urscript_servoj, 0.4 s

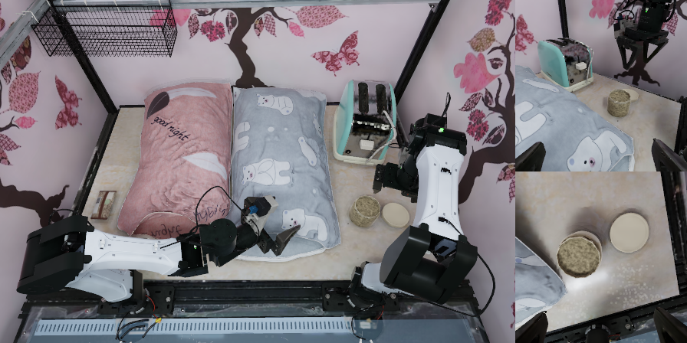R joints -21 77 76 -83 0 -4, 214 -389 190, 11 -4 -99, -31 -95 0, 92. L joints -77 81 35 38 -21 -5, 149 -93 214, 56 -82 -11, -82 -57 3, 93. Camera -175 -39 869, 57 1 -82, -1 -100 -2
servoj([-0.3720, 1.3418, 1.3215, -1.4479, -0.0037, -0.0634]) # right
rq_move(4) # right
servoj([-1.3457, 1.4060, 0.6145, 0.6658, -0.3716, -0.0796]) # left
rq_move(2) # left

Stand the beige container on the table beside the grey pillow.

servoj([-0.3725, 1.3406, 1.3263, -1.4503, -0.0037, -0.0642]) # right
rq_move(0) # right
servoj([-1.3451, 1.4225, 0.6136, 0.6460, -0.3707, -0.0771]) # left
rq_move(0) # left
